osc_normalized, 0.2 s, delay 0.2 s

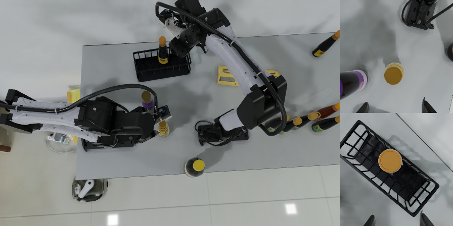R 284 -59 216, 32 32 -89, 72 -69 1, 44. L 9 40 180, 16 -51 -85, -96 -29 -1, 53. Camera -173 -8 939, 28 -1 -96, -6 -100 0

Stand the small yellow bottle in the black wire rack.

[-0.288, -0.027, 0.194, 0.093, -0.054, 0.133, -0.15, 0.029, -0.087, -0.148, 0.003, 0.001, 0.003, -0.19]
